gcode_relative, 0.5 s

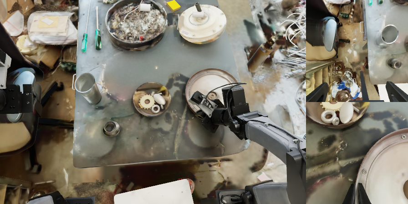R 304 -173 34, 38 50 -78, 81 -59 1, 7. L 282 357 296, 45 0 -89, -1 -100 -1, 92. Camera 6 10 885, 39 -2 -92, -5 -100 0

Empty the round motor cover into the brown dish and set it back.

T1 G91 G1 X1.2 Y-0.6 Z0.7 A0.0 B-0.2 C-0.2 S46.4
T2 G91 G1 X0.0 Y0.0 Z0.0 A0.0 B0.0 C0.0 S92.0
